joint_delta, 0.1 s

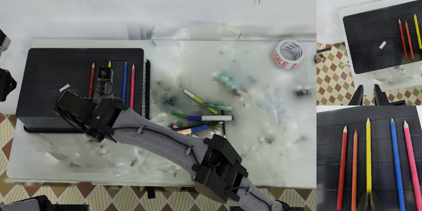R joints 65 135 128 -57 32 61, 311 153 131, 62 9 -78, -1 -99 -13, 6. L joints 15 82 97 -82 12 25, 295 356 279, 39 -9 -91, -21 -98 0, 18. Camera 9 -4 877, 37 1 -93, 1 -100 -1

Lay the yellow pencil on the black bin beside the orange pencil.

R502490483514502496494 L500500500500500500501
